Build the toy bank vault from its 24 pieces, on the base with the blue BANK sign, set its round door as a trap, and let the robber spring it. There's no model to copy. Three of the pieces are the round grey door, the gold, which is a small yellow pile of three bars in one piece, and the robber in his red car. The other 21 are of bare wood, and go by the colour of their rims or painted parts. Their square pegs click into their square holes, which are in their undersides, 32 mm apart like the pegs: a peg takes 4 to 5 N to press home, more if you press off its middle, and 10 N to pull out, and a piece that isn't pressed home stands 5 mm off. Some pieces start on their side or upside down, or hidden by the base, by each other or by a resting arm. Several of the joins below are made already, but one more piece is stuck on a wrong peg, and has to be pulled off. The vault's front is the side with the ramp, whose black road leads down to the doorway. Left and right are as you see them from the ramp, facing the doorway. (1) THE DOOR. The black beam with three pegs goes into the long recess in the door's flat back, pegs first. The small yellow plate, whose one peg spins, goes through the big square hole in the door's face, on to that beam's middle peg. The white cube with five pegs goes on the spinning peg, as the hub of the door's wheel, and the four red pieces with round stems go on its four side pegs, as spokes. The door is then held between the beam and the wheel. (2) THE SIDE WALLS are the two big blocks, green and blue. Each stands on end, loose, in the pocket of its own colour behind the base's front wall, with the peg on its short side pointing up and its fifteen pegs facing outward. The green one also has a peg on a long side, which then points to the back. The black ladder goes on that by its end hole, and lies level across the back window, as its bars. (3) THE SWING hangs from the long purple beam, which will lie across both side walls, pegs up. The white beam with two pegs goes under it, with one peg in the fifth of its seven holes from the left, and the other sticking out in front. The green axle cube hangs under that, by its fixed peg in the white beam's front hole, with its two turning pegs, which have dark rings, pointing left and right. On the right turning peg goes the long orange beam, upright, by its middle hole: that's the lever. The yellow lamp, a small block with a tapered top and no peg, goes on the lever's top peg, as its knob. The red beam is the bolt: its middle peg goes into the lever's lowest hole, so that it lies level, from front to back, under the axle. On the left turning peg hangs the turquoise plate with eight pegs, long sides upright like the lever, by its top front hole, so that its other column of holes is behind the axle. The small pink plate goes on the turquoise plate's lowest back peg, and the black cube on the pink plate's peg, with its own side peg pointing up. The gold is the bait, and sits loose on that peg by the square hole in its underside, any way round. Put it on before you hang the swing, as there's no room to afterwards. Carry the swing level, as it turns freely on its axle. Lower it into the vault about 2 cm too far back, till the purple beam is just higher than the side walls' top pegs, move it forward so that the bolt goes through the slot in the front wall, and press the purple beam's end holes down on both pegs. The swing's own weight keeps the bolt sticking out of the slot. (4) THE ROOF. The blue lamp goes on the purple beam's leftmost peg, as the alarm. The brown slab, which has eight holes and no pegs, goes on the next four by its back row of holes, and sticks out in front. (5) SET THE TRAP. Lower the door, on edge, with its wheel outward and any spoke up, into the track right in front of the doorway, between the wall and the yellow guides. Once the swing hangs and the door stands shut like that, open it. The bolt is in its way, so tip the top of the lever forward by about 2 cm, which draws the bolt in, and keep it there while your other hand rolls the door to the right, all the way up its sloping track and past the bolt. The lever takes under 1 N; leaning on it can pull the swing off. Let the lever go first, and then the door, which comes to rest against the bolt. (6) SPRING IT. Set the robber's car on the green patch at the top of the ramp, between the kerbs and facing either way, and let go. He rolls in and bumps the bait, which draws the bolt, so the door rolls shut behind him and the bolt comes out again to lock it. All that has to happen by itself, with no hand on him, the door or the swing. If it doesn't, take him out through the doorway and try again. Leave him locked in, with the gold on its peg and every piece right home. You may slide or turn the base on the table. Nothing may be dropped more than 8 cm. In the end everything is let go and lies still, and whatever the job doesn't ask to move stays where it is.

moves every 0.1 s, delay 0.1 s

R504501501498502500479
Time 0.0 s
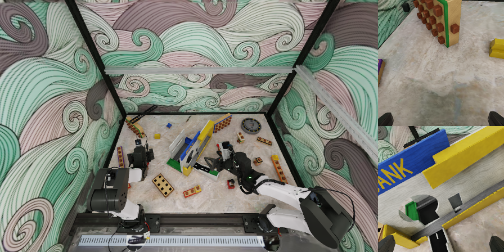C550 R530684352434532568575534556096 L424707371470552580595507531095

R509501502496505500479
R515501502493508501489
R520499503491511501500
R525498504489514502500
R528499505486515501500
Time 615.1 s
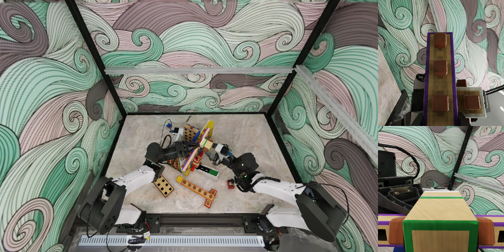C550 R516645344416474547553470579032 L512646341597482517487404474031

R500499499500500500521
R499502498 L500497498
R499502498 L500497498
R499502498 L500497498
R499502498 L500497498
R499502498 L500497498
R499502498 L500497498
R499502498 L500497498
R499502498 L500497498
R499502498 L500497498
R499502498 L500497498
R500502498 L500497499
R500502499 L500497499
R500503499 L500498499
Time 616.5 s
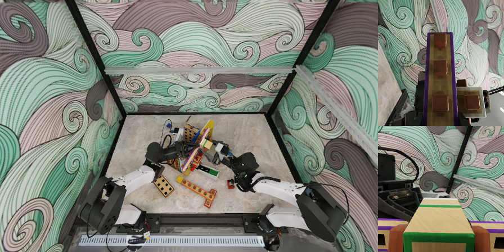C550 R516644344416473547554469579053 L512647341597483517487404475031

R500504500
R500504500
R500504500
R500504500
R508506497 L496494504
R515507493 L493490509
R527512487 L488483517
R535518484 L483477525
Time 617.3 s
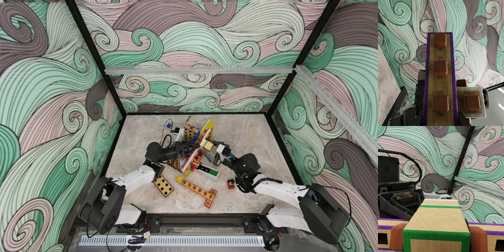C550 R519642340415471544552468579053 L512644341598482513486405473031

R527530491491502495522 L478476532498497501490
R514538496485501492522 L478478533496498502490
R498548503478501488512 L479481531495498502490
R490558508473502484500 L481484529495499502490
R486562508471503481500 L482488526494499501490
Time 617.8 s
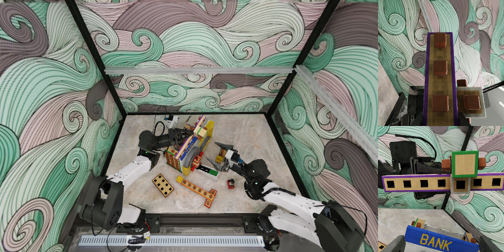C550 R524649336414481547550473582075 L504633350597481513486406470031

R486559508472505480500 L483488525495498501490
R489555506474506479500 L487494519495498501490
R491557504475507477500 L491497514496498500490
R494560501476507475500 L494502510495497500490
R496561498476507474500 L494503511496497500490
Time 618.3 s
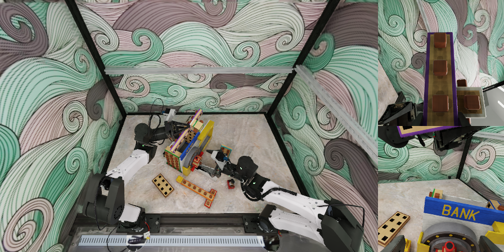C550 R516662335413510548546483587075 L501629354598482512486405472031

R499560494477506473500 L494502511497496500490
R502557492479506473500 L494502511497496500490
R506554489480506473500 L494501512497495500490
R509552487480505473500 L494501512497495500490
R511549485480505472500 L494501512497495500490
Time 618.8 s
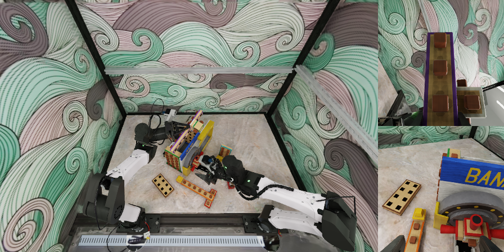C550 R512677331421544543543490590075 L501630354598483511487405473031

R513546483480505472500 L494500512498495499490
R515543481480505472500 L494499511499495499490
R518540479480506472500 L494499511499495499490
R520537479481507472500 L494499511499495499490
R521534478481507472500 L494499511499495499490
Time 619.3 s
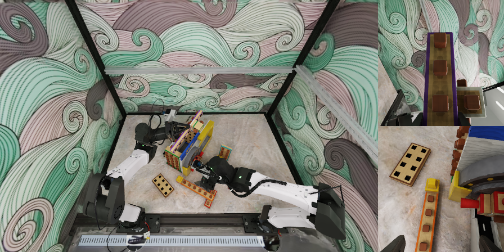C550 R511687323438572532542496591075 L501630354598483511487404474031

R523531480482507473500 L494499511499495499490
R524528480483507473500 L494499511499495499490
R526526481485507474500 L495499510499496499490
R526524482486507475500 L497499507499497499490
R526522484488507477500 L499499505
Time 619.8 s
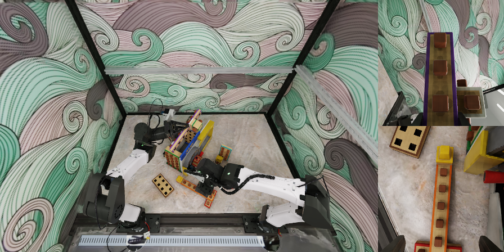C550 R513693316460590519544501590075 L500630356598483514487404474031

R526521486489506478500 L499499504
R523522489492505482500 L499499504
R520523492494505485500 L499499504
R518522495495504487500 L499499504
R515521498496504490500 L499499504
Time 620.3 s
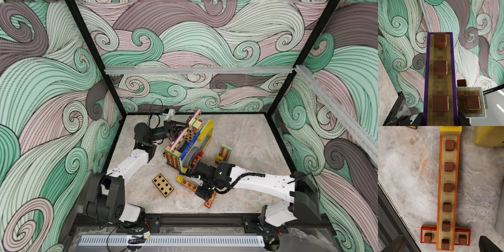C550 R516697311476596511547502588075 L500630356598483514487404474031

R513520500497504492500 L499499504
R512520501498503493500 L499499503
R511521501498503493500 L499498501
R512523501498503493500 L499498501
R512521501498503493500 L499498500
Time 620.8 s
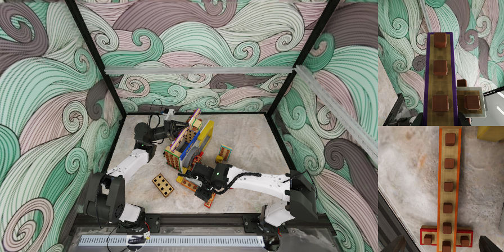C550 R516700311478597511548502588075 L500630357597483515487404475031

R513518501499502494500 L499498500
R512515501499502494500 L500498500
R513515500498502494500
R513514500498502494500 L499498500
R513514500498502494500 L499498500
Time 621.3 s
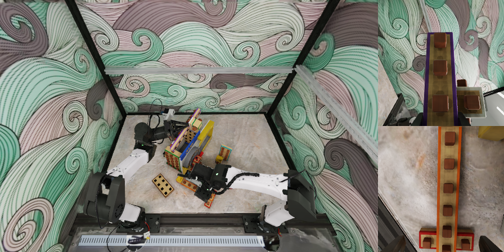C550 R516701311478597511549502587075 L500630357597483516487404475031

R513514500498502494500
R513514500498502493500 L500498500
R512512500498502494500
R509508500499502495500
R509505500499502496500
R508505500499502496500
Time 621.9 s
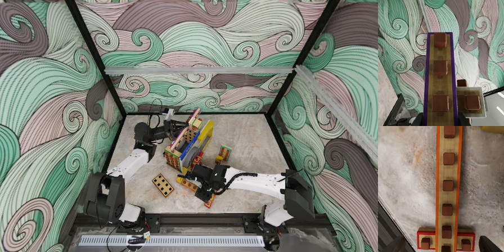C550 R517703311480598510549501587075 L500630357597483516487404475031

R508505500499502497500
R508505500499501497500
R508505500499501497500
R508504500499501497500
R507504500499501497500
R507504500499501497500
R507504500499501497500
R507504500499501497500
R507504500499501497500
R507504500499501497500
R506504500
R504503500
R503502500
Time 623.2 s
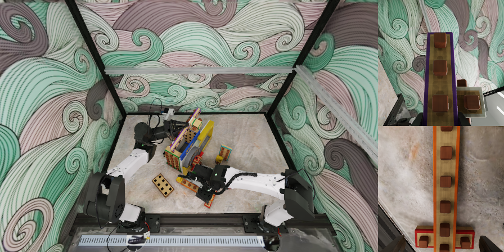C550 R519704311482598509549501587075 L500630357597483516487404475031

hold
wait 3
R500505502
R499510503501501500500
R498514504
R495515505
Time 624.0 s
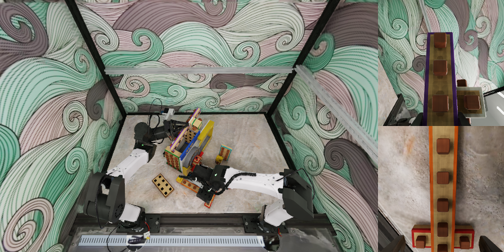C550 R520706311485598509550500587075 L500630357597483516487404475031

R492514506
R491513506502501503500
R490511505502501503500
R491507504502500503500
R491505504502500503500
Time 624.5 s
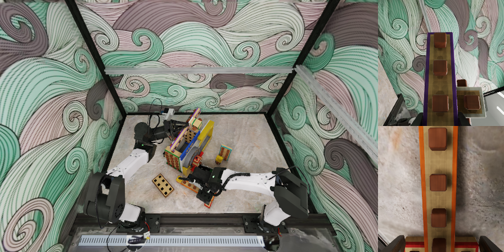C550 R520713312486599509551499586075 L500630357597483516487404475031

R492505504
R492506503
R493507502
R493506502
R494504502
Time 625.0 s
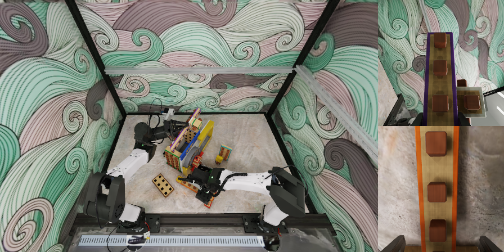C550 R519715312486598510551499586075 L500630357597483516487404475031

R493503502
R494502502
R494501502
R495500501
R495500501
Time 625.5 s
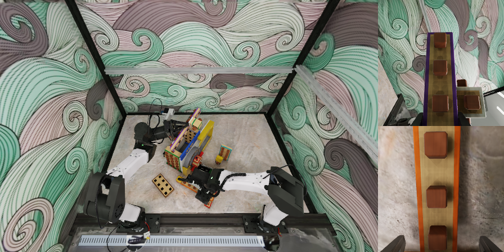C550 R519716312485598510551499586075 L500630357597483516487404475031

R495500501
R495500501
R495500501
R495500501
R496500501
R497500501
R497499501
R497500501
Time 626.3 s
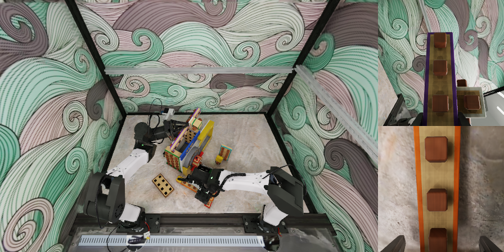C550 R518716313484598510551499586075 L500630357597483516487404475031

R498500500
R498500500
R498499500
hold
R498499501
hold
R498499501
R498500500
R498500500
R498499500500500501460
R498499500500500500460
R498500500500500500460
R499500500500500500464
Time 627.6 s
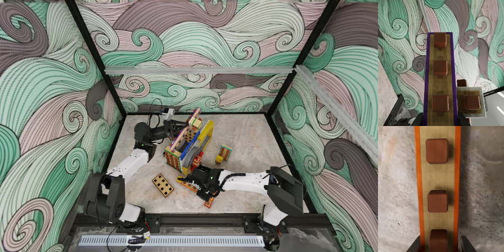C550 R518716313484598510551499586034 L500630357597483516487404475031

R499499501500500500470
R499499501500500500470
R498499500500500500470
hold
hold
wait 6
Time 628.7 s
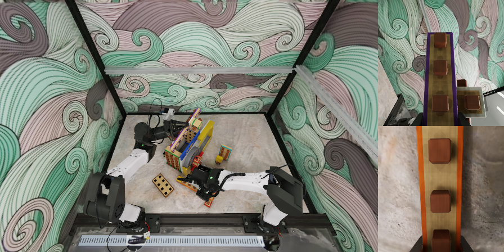C550 R518716313484598510551499586031 L500630357597483516487404475031

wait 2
R501491500
R501483500
R501469500
R499458501
R496451505503494507490
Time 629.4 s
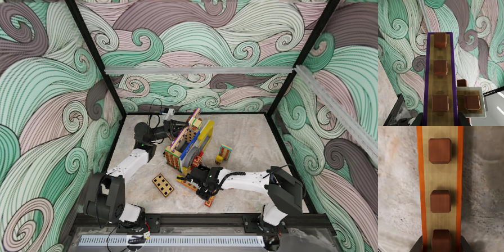C550 R518713313486599509551499586031 L500630357597483516487404475031

R494449508506489510490
R493453510508483513490
R490456512510479514490
R487459513511477515490 L502497498503500501490
R484458513513476516490 L505494496505500502490
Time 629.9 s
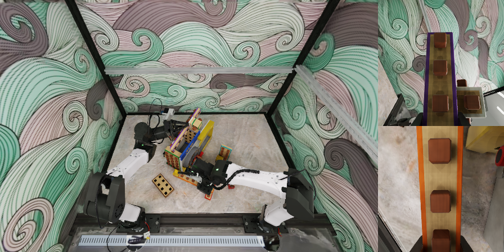C550 R516698317476596514540497591031 L500630357597483516487404474031

R482457514515476517490 L508488494509499503490
R480454514517476519490 L509483492513498504490
R480452515519476519490 L511478486517498506490
R481452515520476519490 L512475482520498507490
R482452515521476518490 L512475478522498508490
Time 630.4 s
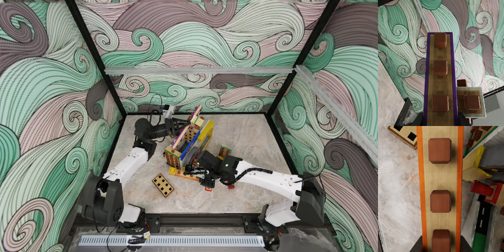C550 R514688323460590520518487597031 L502625356597485516492408462031

R483453514521477518490 L511477476523498509490
R484453514522478517490 L510481473524499511490
R485453513523478518490 L508483471524499511490
R486454512524478518490 L506486469524499512490
R488455512525479518490 L505489468524499512490
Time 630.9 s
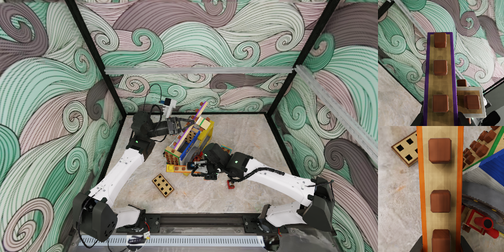C550 R511675330442577527498465594031 L506612346598490514503426433031

R489457511526479517490 L504494470524500513490
R489457511526480517490 L502498472523500514490
R490457510527480518490 L501504475522501515490
R491457510528481519490 L500508476522501515490
R492458509528481519490 L499513478522502516490
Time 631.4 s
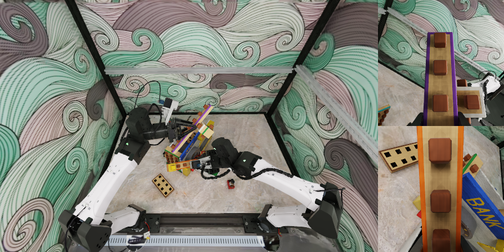C550 R510668335430564532488445583031 L506608338599499515512448415031

R493458508529481520490 L499516480522503516490
R495459507530481520490 L499518484521504516490
R498461505530481520490 L499520485521505517490
R501463502531481520490 L498523488520507517490
R503464499532481521490 L499525490520508518490
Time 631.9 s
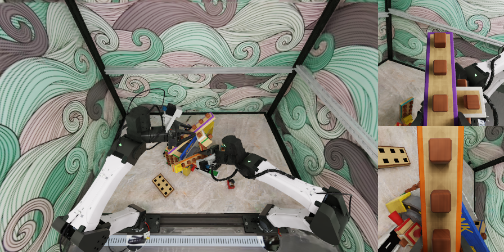C550 R512664340417545533485426565031 L505612334598514517520477405031

R506467495532481520490 L499531496518509518490
R508468491532481520490 L499535500516509519490
R509469488532482519490 L498538503515510518490
R511470484532482517490 L497538504514511518490
R511471481532484515490 L497538504514513518490
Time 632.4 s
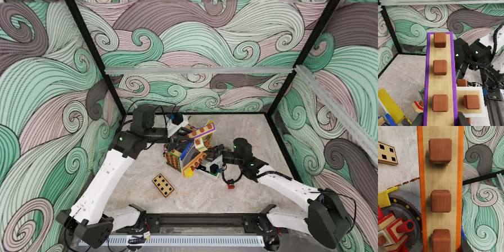C550 R517665342407525529490411544031 L504621335593532516515504401031

R511472480531485513490 L495538505513513517490
R510475479529486512490 L494538504512515516490
R510477480527487510490 L493538502511516516490
R508480481524489509490 L494534500510517514490
R507483482522490507490 L494531497508517513490
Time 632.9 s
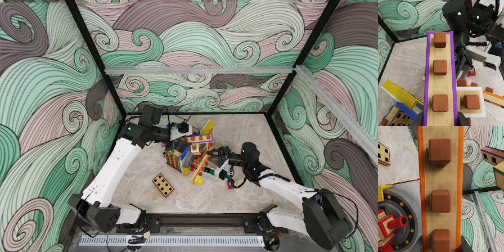C550 R522663339403509522496403522031 L502635340586551511499523403031

R503485484519492506490 L494528494506517511490
R500487486516493505490 L494525493505517509490
R496489490512494504490 L495523492503516507490
R493491493509496503490 L496521491502515506490
R492492496508497503490 L499518489500514505490
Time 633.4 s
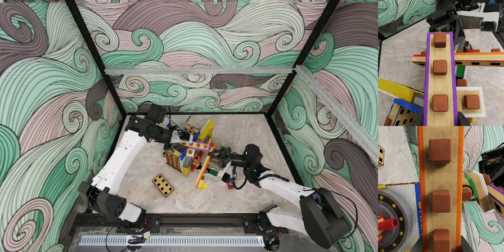C550 R522662337401503517499401510031 L499645342577563503476533409031

R490490496508497503490 L500515487500513504490
R493487497508498503490 L504510485498510502490
R496485497508499503490 L507508484496508501490
R498482497509499504490 L508505485495506499490
R499484497509499504490 L510504484494505499490
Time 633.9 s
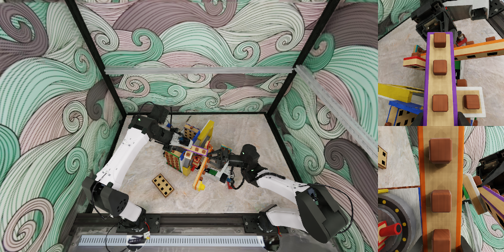C550 R520663337401504515498401511031 L499648341574568500466537413031

R498484497508498504490 L511503484493503498490
R498485496508498503490 L510503485493503498490
R499485496507499503490 L510503486493502498490
R499485496508499503490 L510503486493501498490
R499485496507499503490 L509503486493501497490
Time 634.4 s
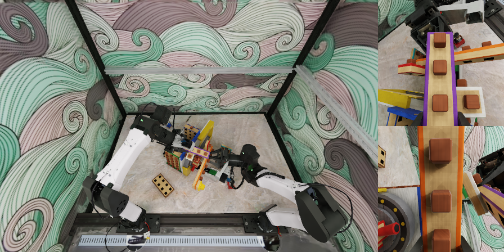C550 R520663337401503515498400510031 L501649340573568499464537415031

R499485496507498503490 L507503486492501497490
R499485496507498503490 L505502487492501497490
R499485496507498503490 L505501487493501497490
R499486496507499503490 L504501487493501497490
R499486496507499503490 L504501487493501497490
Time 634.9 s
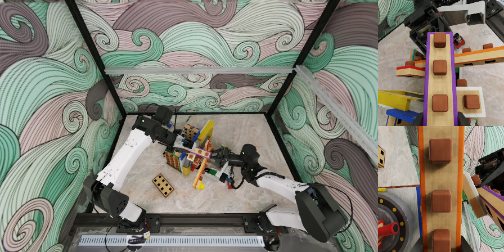C550 R520662337401503515498400509031 L502649340573568498464537414031

R499487496507499503490 L504501486493501498490
R499487496507499503490 L504501486493501498490
R499487496507499503490 L504501486493501498490
R499488496506499503490 L504501486493502497490
R499488496506499503490 L504500486493502497490
